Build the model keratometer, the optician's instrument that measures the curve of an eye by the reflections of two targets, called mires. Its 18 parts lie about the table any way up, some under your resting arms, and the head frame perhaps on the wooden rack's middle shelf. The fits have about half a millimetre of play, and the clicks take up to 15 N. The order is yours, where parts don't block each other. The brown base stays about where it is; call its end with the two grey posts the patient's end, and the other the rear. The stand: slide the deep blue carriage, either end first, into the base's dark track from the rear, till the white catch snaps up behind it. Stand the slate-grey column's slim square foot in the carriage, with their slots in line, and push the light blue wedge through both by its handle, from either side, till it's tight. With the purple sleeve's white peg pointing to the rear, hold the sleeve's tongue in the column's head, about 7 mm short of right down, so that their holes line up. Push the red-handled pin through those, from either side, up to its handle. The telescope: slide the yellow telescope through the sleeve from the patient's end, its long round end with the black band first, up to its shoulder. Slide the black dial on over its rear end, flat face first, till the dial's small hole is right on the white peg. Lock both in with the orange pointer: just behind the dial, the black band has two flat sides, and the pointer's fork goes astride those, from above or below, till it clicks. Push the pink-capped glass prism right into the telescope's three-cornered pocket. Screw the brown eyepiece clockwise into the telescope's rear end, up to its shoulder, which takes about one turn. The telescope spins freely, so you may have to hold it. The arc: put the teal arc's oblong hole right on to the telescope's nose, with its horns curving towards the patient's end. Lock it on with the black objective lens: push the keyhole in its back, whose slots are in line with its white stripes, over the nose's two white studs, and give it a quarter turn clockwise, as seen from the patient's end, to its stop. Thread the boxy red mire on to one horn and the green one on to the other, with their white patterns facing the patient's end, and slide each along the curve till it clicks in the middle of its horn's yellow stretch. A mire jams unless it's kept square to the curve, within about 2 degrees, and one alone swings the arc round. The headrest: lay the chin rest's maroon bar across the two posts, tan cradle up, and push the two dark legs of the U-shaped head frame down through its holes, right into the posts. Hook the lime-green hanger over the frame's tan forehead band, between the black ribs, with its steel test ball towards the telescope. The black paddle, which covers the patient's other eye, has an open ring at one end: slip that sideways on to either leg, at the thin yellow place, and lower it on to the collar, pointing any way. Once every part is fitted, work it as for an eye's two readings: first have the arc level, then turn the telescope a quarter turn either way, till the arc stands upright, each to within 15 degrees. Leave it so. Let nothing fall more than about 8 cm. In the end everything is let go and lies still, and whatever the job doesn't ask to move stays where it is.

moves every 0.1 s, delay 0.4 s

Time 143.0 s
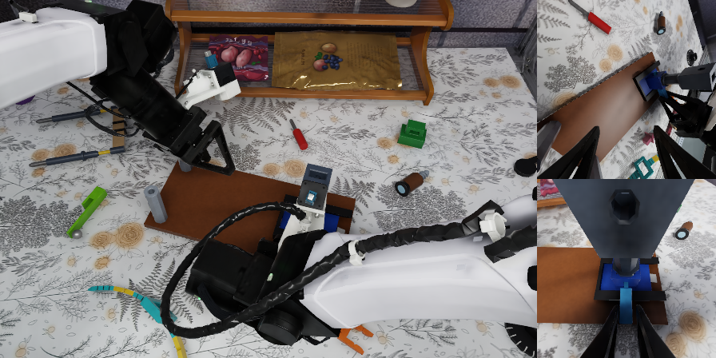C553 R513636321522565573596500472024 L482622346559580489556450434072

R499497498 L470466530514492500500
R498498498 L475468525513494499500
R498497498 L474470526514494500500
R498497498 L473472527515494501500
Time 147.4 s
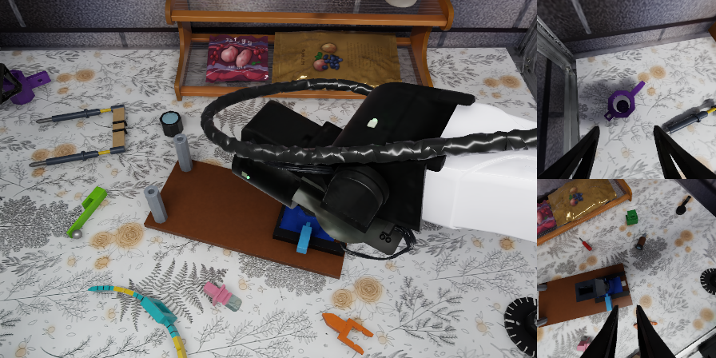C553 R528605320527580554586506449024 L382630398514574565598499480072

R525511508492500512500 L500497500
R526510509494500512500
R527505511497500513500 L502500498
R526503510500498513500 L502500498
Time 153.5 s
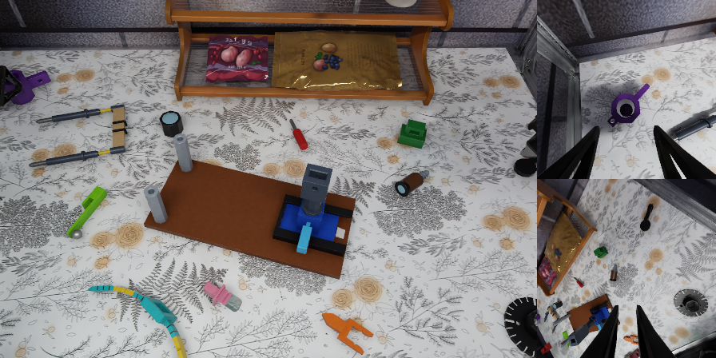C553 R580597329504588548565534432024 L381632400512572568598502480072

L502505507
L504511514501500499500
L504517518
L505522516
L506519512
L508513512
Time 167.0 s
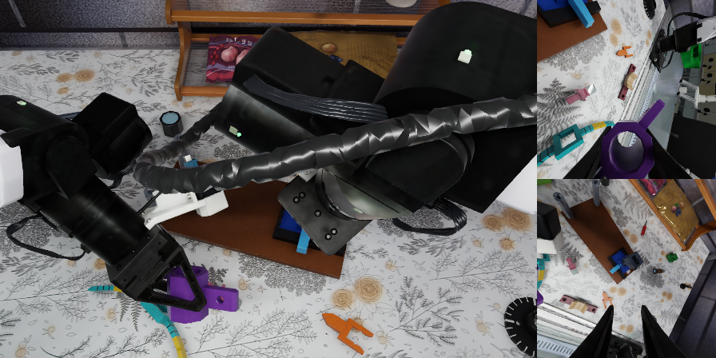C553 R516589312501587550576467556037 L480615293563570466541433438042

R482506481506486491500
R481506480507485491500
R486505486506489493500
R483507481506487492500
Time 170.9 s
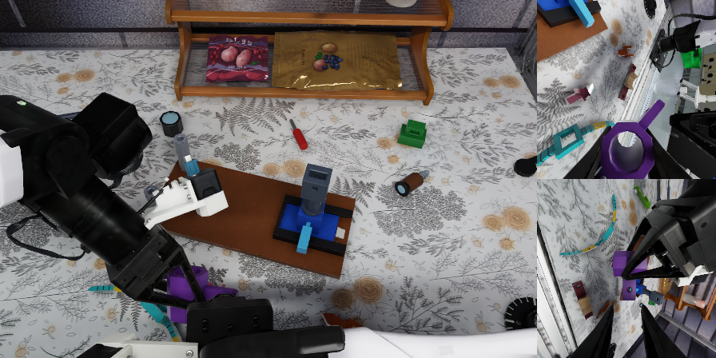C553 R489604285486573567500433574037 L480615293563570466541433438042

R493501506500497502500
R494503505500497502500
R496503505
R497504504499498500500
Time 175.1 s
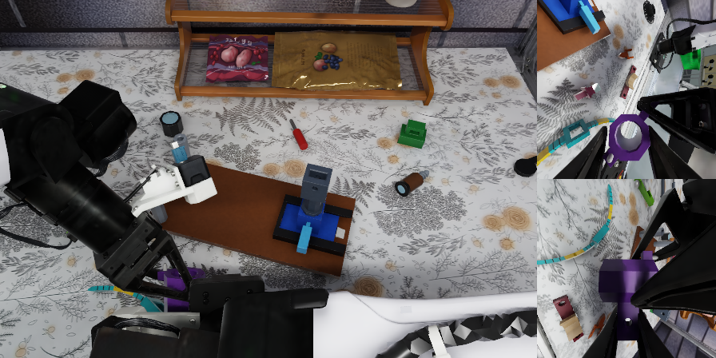C553 R487613294485573567500432574022 L476611297564570469541434437053

R504495500501502505490 L497470515500500498500
R505495500501502505490 L500469518502499498500
R505495500501502505490 L510473521504497497500
R505496500501502505490 L520477521504496496500
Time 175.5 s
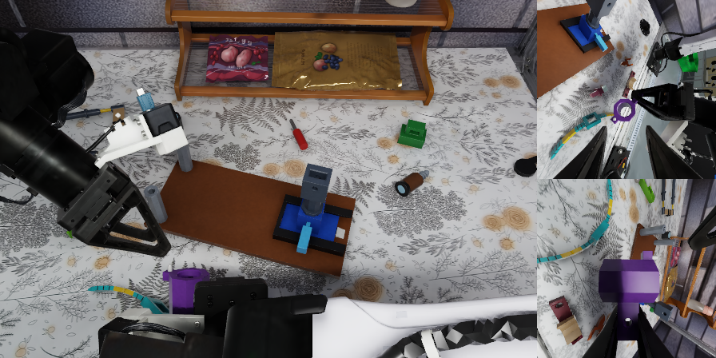C553 R488615294486572568500431573022 L471601303566570473540437434053

R504496499501502504490 L521485519502496496500
R505496499501502505490 L528500514501497496500
R505496499501502505490 L531514508499497497500
R507497499501502505490 L525515505498498497500
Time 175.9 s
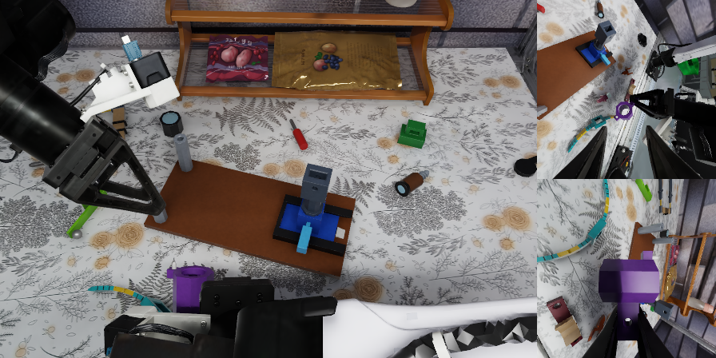C553 R489615295486571569503430572022 L471589310568570480540441429053

R507496499501502506490 L515511504498498498500
R508497498501502506490 L507502507500498498500
R508497498502502506490 L504501505
R509497498502502507490 L503501503
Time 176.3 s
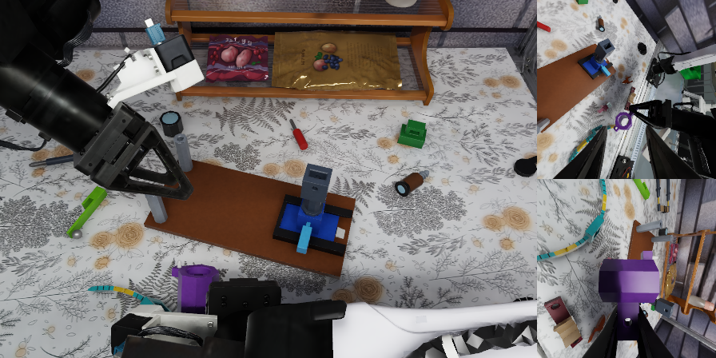C553 R491615295485570570505430571022 L479589312570570483539443428053

R509497499502502507490 L503501502
R511497499502503507490 L502501501
R511497499503503508490 L502502501
R513499499503504508490 L502502500
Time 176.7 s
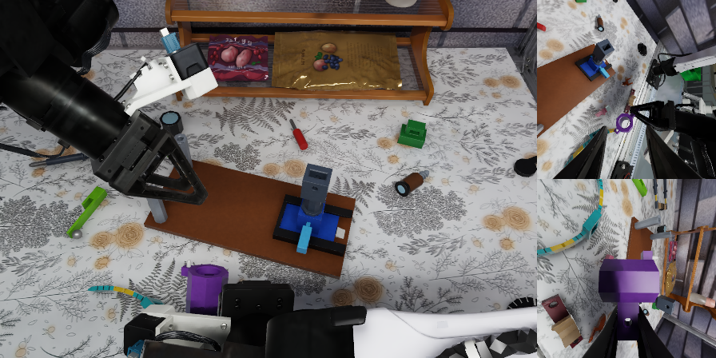C553 R493615295484568571508429570022 L481591313570569483540443428053

R515500499503504509490 L502502500
R517501500504504510490 L501502500
R519502500504504511490
R520503500504504511490
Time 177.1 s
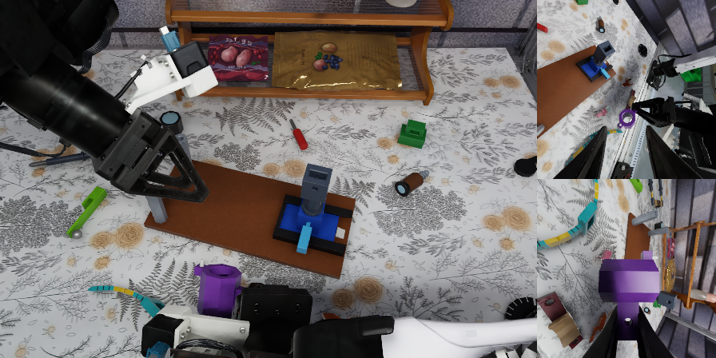C553 R497616295483566573512427568022 L481590313570569484540443429053

R517502500504504511490
R514502500503504510490
R507499500502503508490
R505499500502503507490
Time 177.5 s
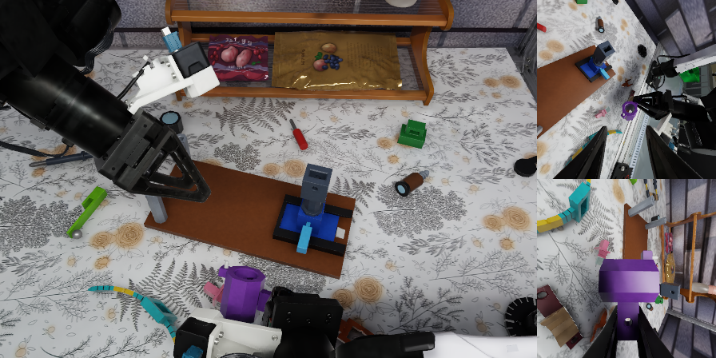C553 R504618295482562576517426565022 L482591314571569483540442429053

R505499500502503507490
R508501499501502506490
R509502500501502506490
R508501500501502506490
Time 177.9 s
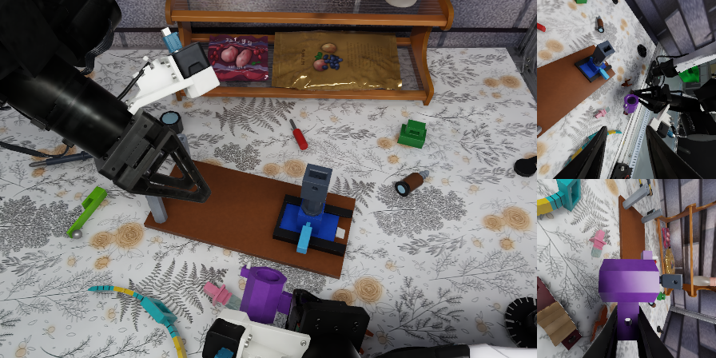C553 R508620295480559578523425562022 L482591313571568483540441429053

R507501500501502506490
R505500499501502506490
R503499499501501505490
R501498499501501504490
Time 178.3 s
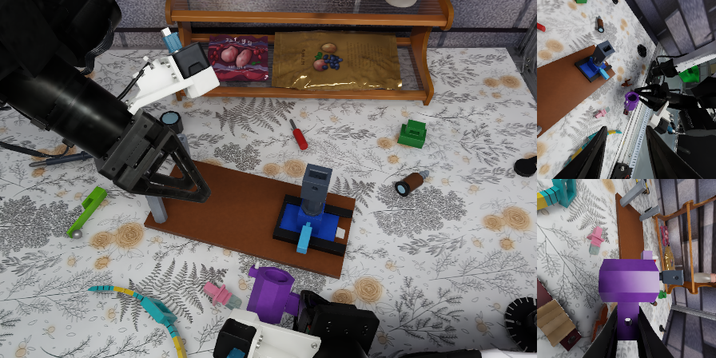C553 R511621295480557579527425561022 L482591313571568483540441429053

R500498500501501503490
R500498500500501503490
hold
R509504499501502504490
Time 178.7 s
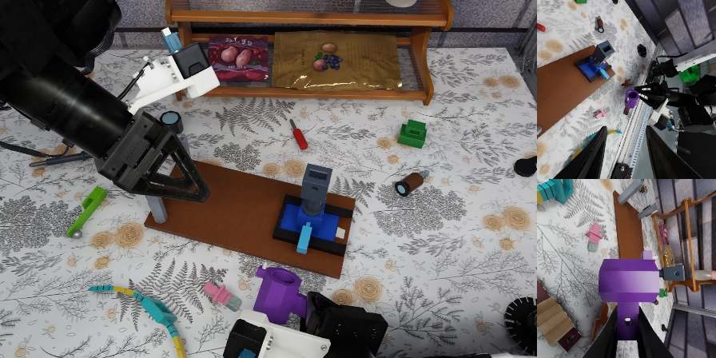C553 R513622295479556580529425560022 L482591313571568483540441429053

R518510499502502506490
R525516500502503507490
R525516501502503508490
R521515501501504509490
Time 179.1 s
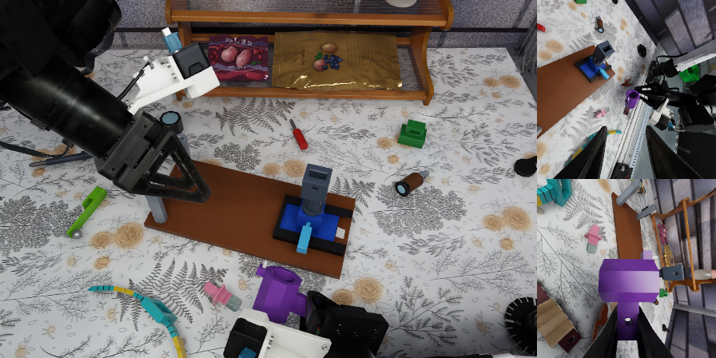C553 R513622295479555580531426559022 L482591313571568483540441429053

R519515500501503510490
R514512500501503511490
R510509500500503511490
R499499500500502514490
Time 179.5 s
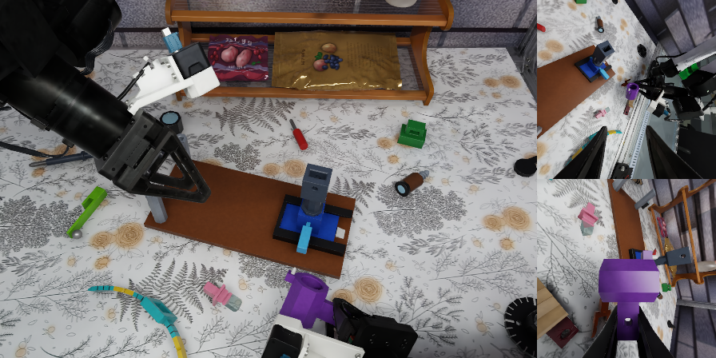C553 R521627295478553582536426557022 L482591313571568483540441429053

R491492500499502516490
R485486500499502518490
R483484500499502519490
R481483499498501520490
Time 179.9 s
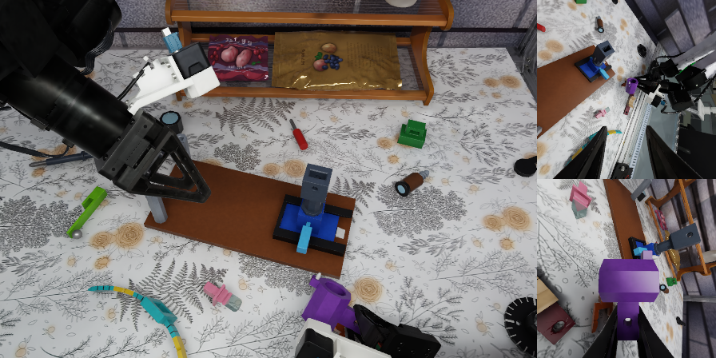C553 R527632294476551583542429556022 L482591313571568483540441429053

R479481498497501522490
R477480498496500524490
R475480497495499525490
R471479496493498527490
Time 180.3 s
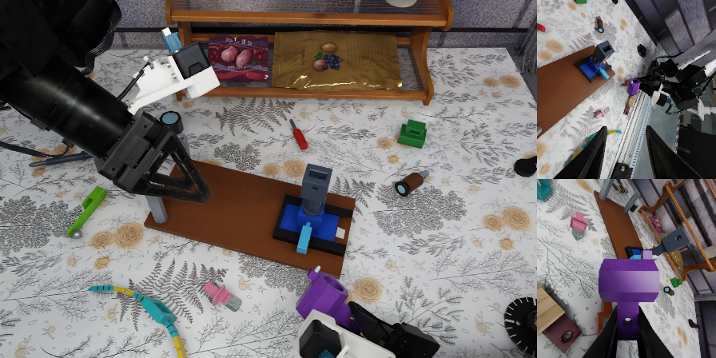C553 R524629294469547583556438556022 L482591313571568483540441429053

R468481495491496527490
R463484495490494527490
R458486496489492527490
R458499501490494523490
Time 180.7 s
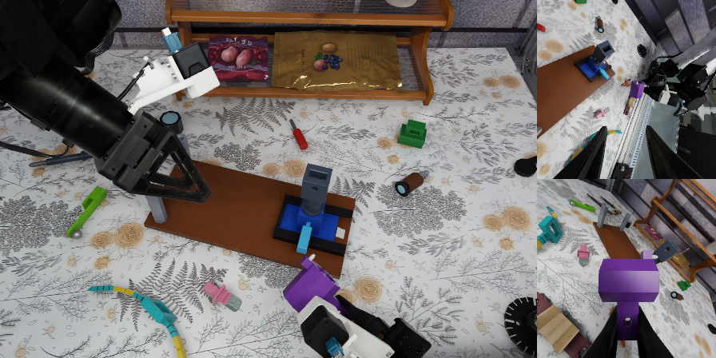C553 R519623294460540582569453556022 L482591313571568483540441429053

R459508505490495519490
R470516514494502515490
R481517522497508512490
R473491524501511518490
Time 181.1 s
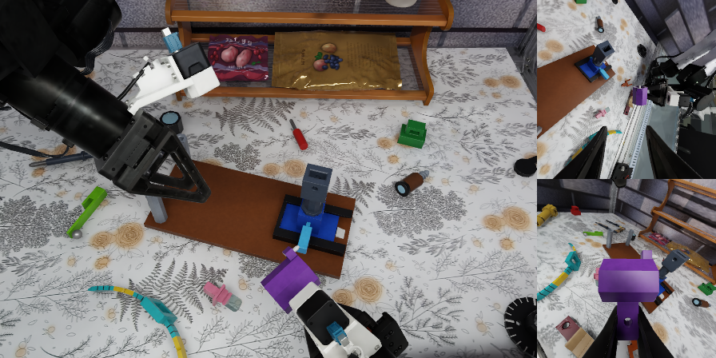C553 R511619294451536579575472559022 L482591313571568483540441429053

R463465524503511524490
R454442524505511531490
R456437524506512532490
R469448522505512528490
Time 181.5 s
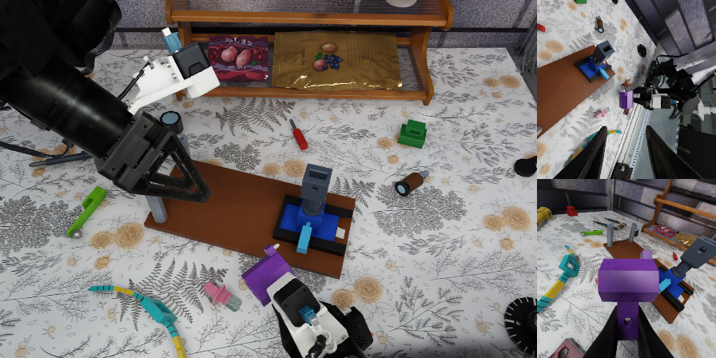C553 R505628299453538580580482557022 L482591313571568483540441429053

R478458520504512524490
R487472514502508517490
R492483509501505511490
R495492505501502506490
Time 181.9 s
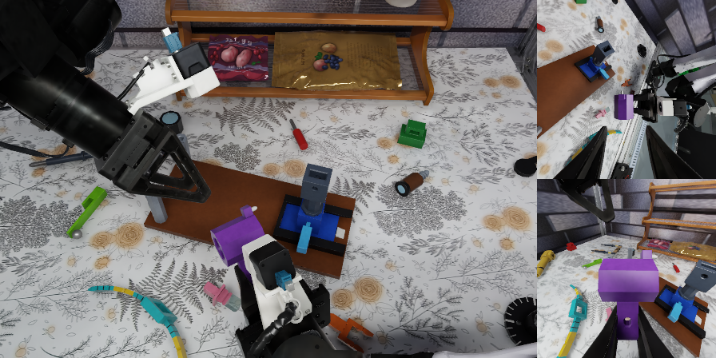C553 R493615305455522586589502546022 L482591313571568483540441429053

R494496504501500503490
R493497503
R493497503
R493497502
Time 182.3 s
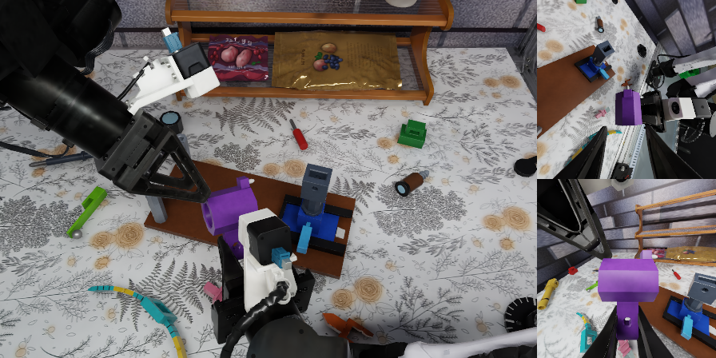C553 R490607309460513591591515538022 L482591313571568483540441429053

R494497501
R495499500
R497501499
R498501499
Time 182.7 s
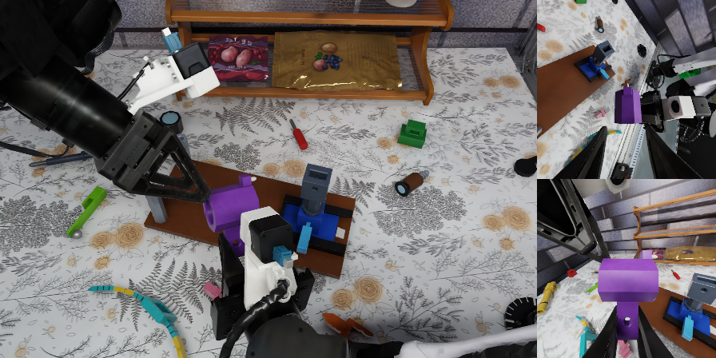C553 R489606309461512591592516537022 L482591313571568483540441429053

hold
hold
hold
hold
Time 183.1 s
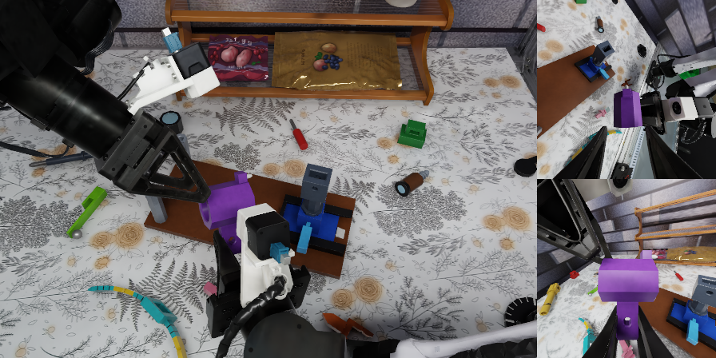C553 R488606310460511591591517538022 L482591313571568483540441429053

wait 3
L508505501501498500500
L514510503502496499500
L514510503502496499500
L513506503503496499500
L511500504505497499500
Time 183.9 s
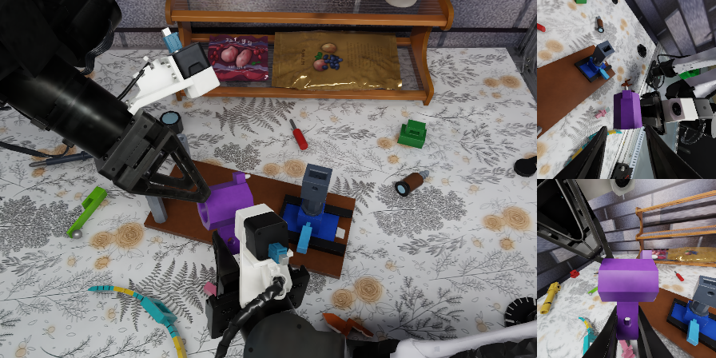C553 R488606310459511591591517538022 L482591313571568483540441429053

L510501502505497500500
L507500501505498500500
L505499500504498500500
L504498499504499500500
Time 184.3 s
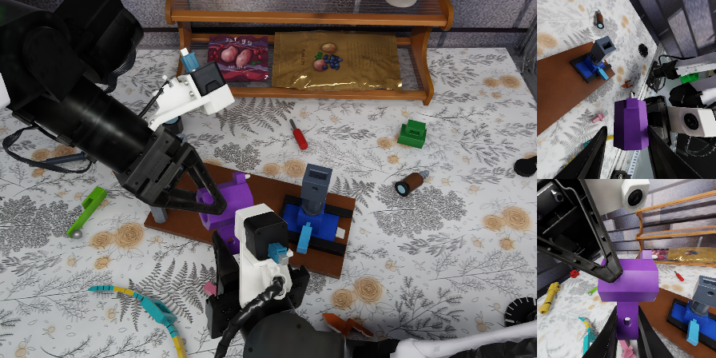C553 R488606310460511591591517538022 L486596313571568482541439432053

L504499498504499500500
L504500497503499500500
L503497499504499500500
L501494501504499500500
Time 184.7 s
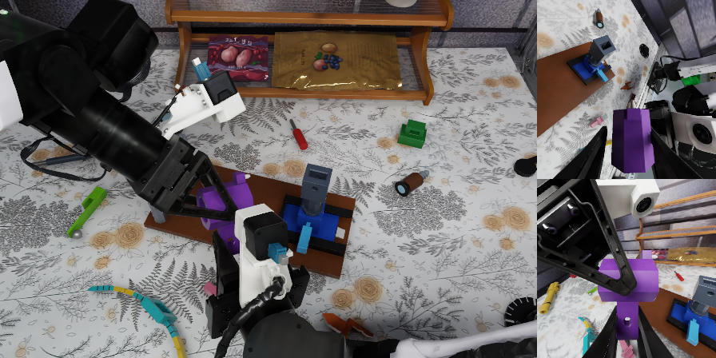C553 R488606310460511591591517538022 L488598312571568483542440432053

L500493502504499499500
L500493501504499499500
L500493501504499499500
L500493501504499499500
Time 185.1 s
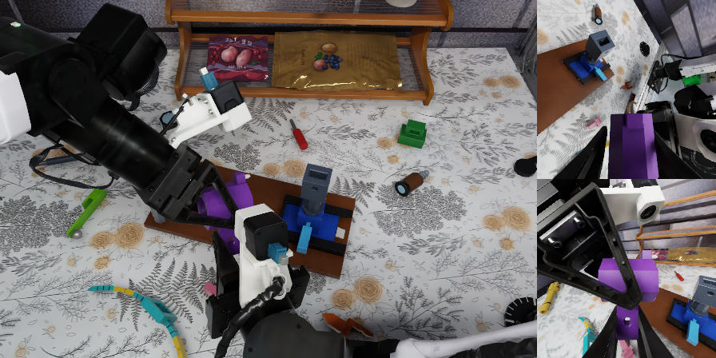C553 R488606310460511591591517538022 L489601311570569482542439432053

L500494501503499500460
L500496500502499500460
L500499501501500501460
L500500501501500501460
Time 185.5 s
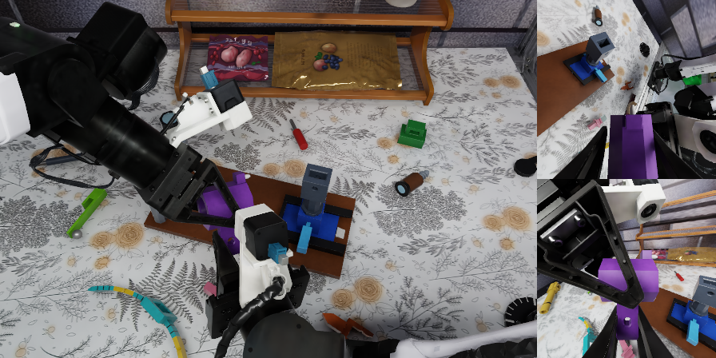C553 R488606310460511591591517538022 L490600311571568483542440432053

L500499501501500500460
hold
hold
hold
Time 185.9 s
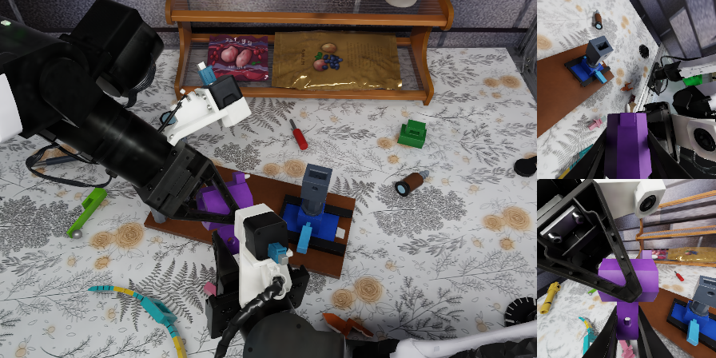C553 R488606310459511591591517538022 L490599311571568484541441431042

hold
R501500500500500500514
R501500500500500500512
R501501500500500500510
hold
L501498499
L501498499
L501498499
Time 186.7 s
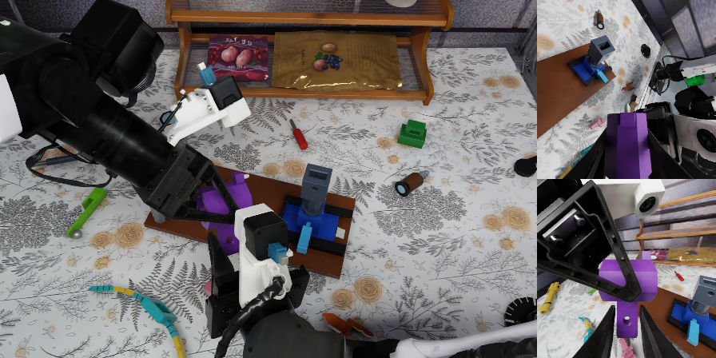C553 R488606310460511591591517538033 L489599312570570485543442430042

L501498499
R502500496 L501498499
R504500492 L501498499
R507499488 L501498498
R509499485 L501499499
R512497481 L508493506505505499490
R513498479 L515487514509510499490
R516497478499501496500 L521481522514515498490
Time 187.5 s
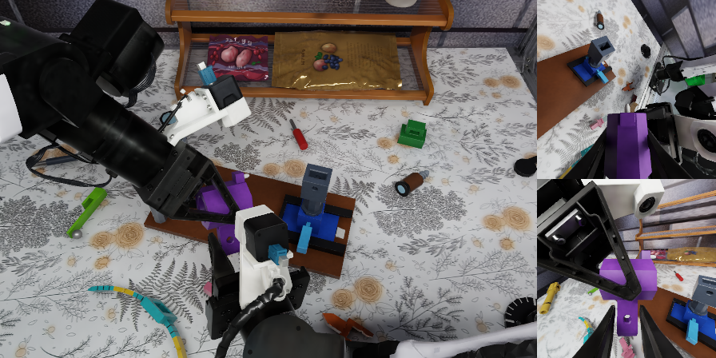C553 R488606309460511591591517538033 L489599312571569485542442430042

R518496478500501493500 L525482525515517498490
R520494487501500487500 L522488521514518500490
R520496494502499481500 L521490517513519501490
R519500502503496475500 L521492516514519501490
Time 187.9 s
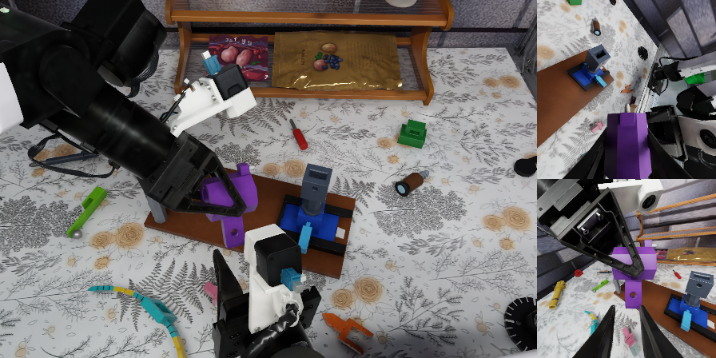C553 R490604302458510590590517539033 L492595314572568486537445425042

R517503505503494471500 L521494514514519501490
R514506507503491469500 L520498512514519502490
R512508508502489469500 L519501512514519502490
R511508507502487469500 L518505512514518502490
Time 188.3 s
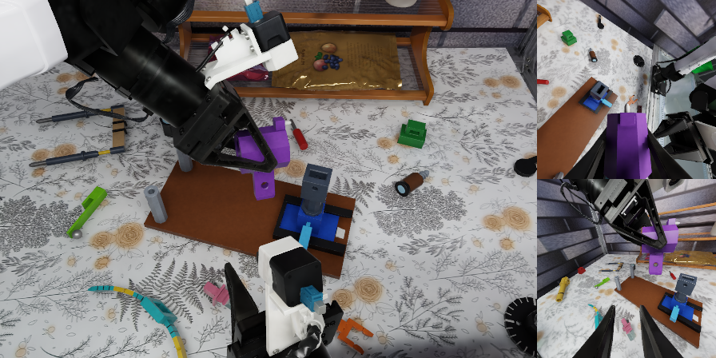C553 R494599297457512590590512541033 L501587322573567485520459411042

R510509506501486470500 L517509511513518503490
R511509505501484471500 L517514510514518503490
R511510504501484471500 L517518509514518503490
R514511502500483472500 L515530508513517503490
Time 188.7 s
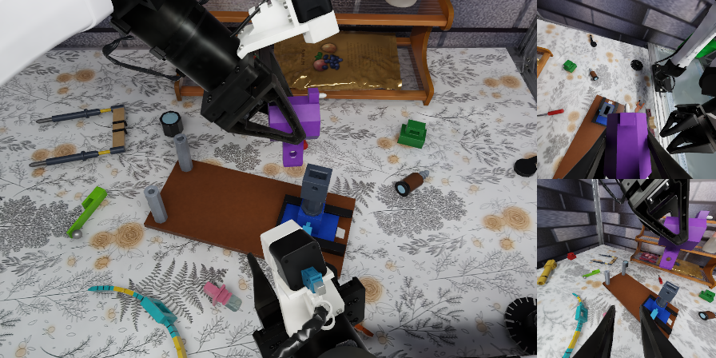C553 R500598300457519588588489546033 L509581327573567483501475403042

R515512501500483472500 L514540509512515503490
R518514499500483472500 L508549508508510504490
R519515497500483473500 L505554508505506504490
R513513495500486479500 L502545507503502505490
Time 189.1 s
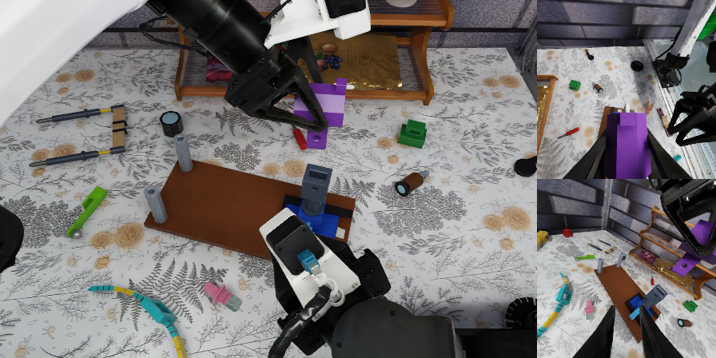C553 R504599303454528584579470553033 L515580330572567481485489402042

R514514494499487480500 L502524507504501503490
R515515493499488481500 L502507507505500501490
R518514494499489482500 L501505505504500501490
R516512493499490485500 L500505503503500502490
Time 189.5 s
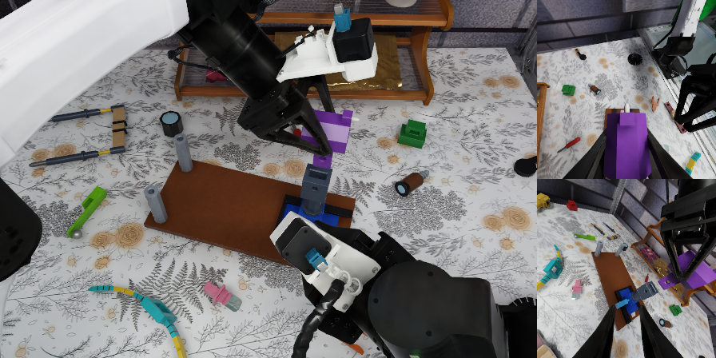C553 R512601305452539579561451562033 L517593331568569476472495404042

R513512493498491486500 L499506502502500503490
R511513493498492488500 L498506501
R510512493498493489500 L499505500
R510509493498493491500 L499504500
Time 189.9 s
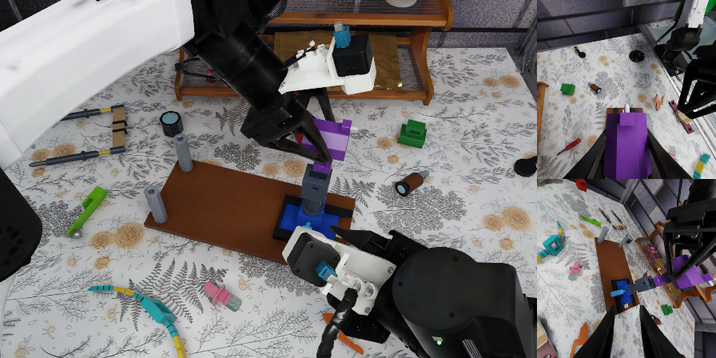C553 R517603305452546575547442566033 L518595332569569478471498404042

R510509494498494492500 L499503500
R509509494498495492500 L499503499
R506508495498495494500 L499503499
R503508496498496495500 L500502499
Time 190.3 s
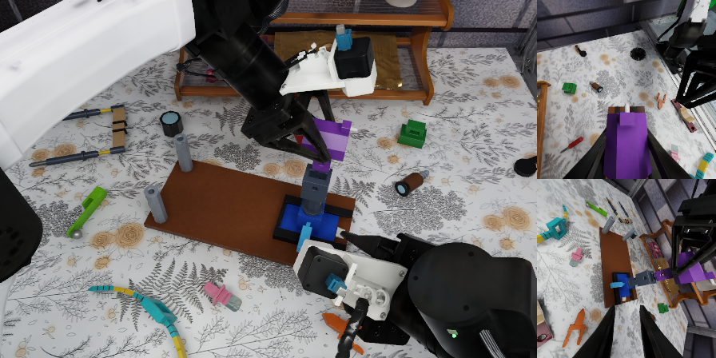C553 R520605304453550572538438568033 L518596332568571479471499404042

R502506497498497497500 L500502499
R501505497498498498500
R501504497
R501504497
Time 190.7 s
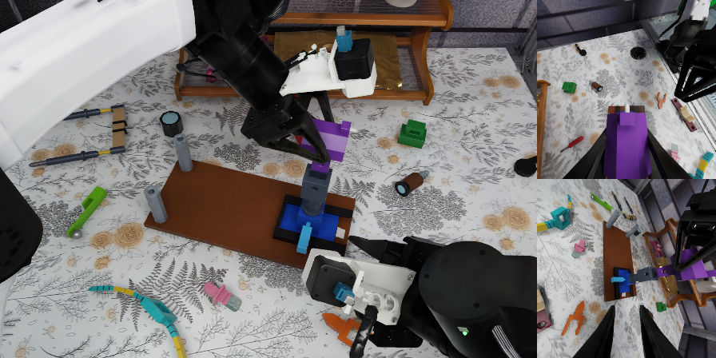C553 R522606303453553570532436570033 L518596332567571479471499404042

R501503498
R500502499
hold
hold
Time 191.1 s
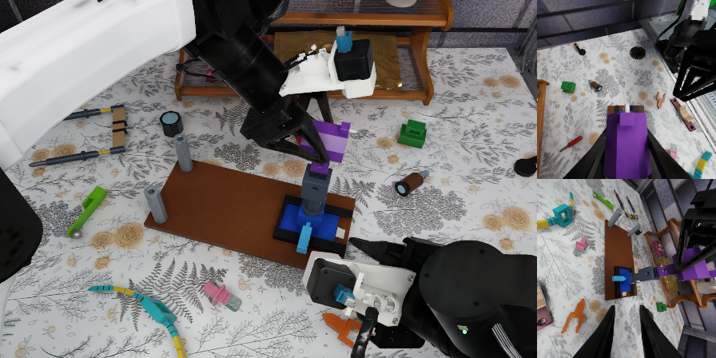C553 R523607303453555569530436571033 L518596332567571479471499404042

hold
hold
hold
hold
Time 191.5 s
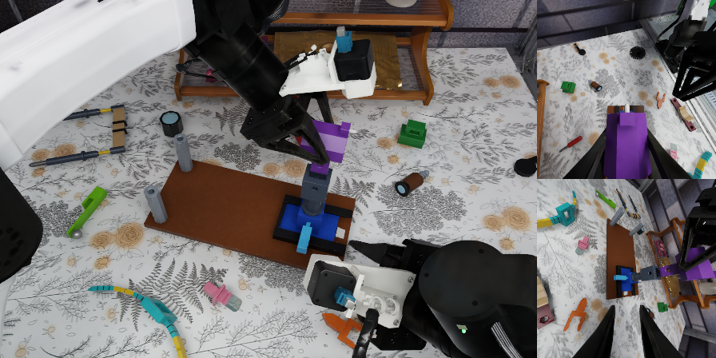C553 R523607302453556569529436572033 L518596332567571479471499404042

hold
hold
hold
L499499502499500499490
L498500503498501499490
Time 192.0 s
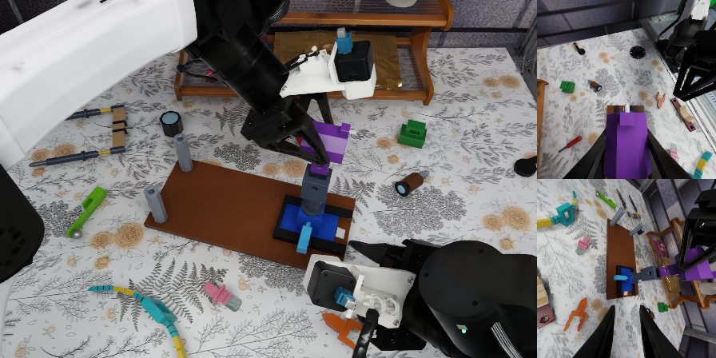C553 R523607302453556568529436572033 L518597332567571479471498404042

L498499503
L499497501
L499495500
L499494501
L499495501
L499498501
L499500501
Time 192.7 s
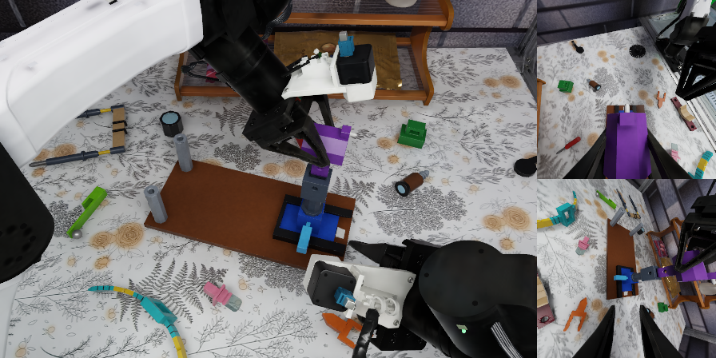C553 R523607302453556568529436572033 L518598333566572477470497404042

L500502500
L499504499500500499490
L499505499
L498506499
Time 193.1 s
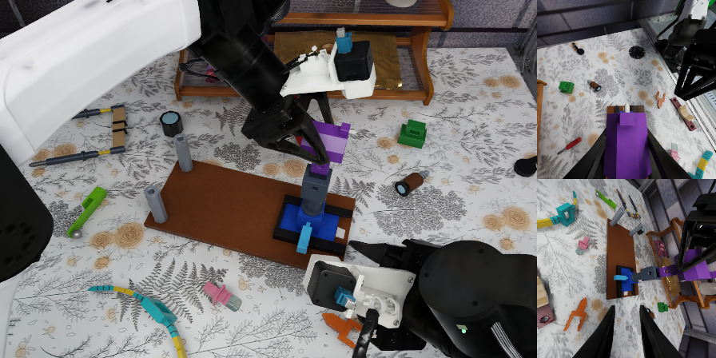C553 R523607302453556568529436572033 L518597333567571477470497405042

L497503500
L498501501
L500498502
L501496500
L503496498
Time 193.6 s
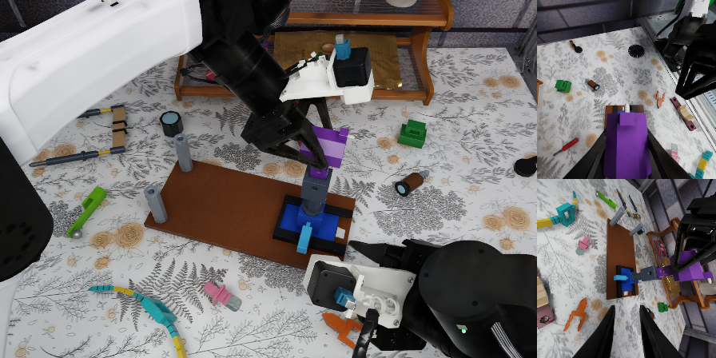C553 R523607302453556568529436572033 L518600333566571476470496405042

L502496497
L501496496
L498496498
L496494498
L496492499
L496491499
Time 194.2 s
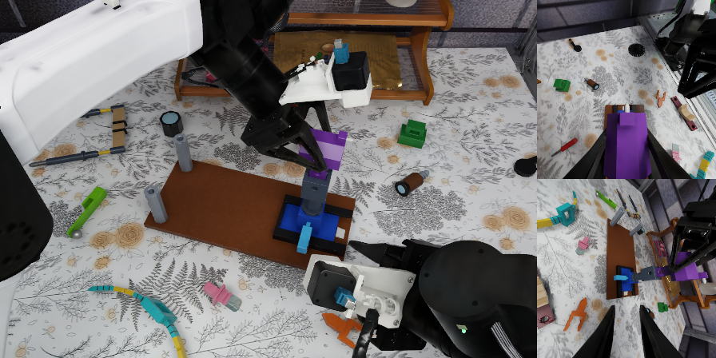C553 R523607302453556568529436572033 L518601333566571476470496405042

L499491498
L501492497
L501491497
L501491497
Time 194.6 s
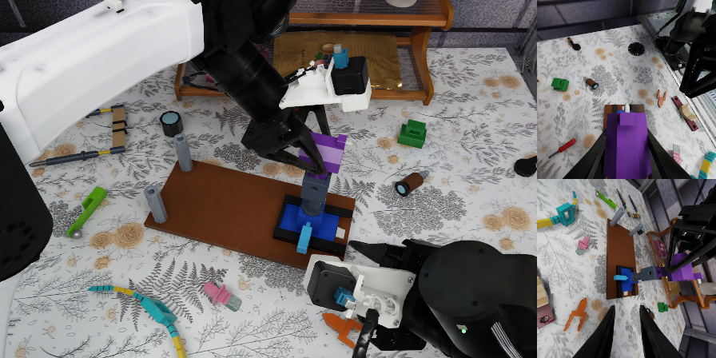C553 R523607302453556568529436572033 L518602333566571476470495405042

L501491498
L500491499
L500491499
L500492499
L500492499
L500493499
L500496499
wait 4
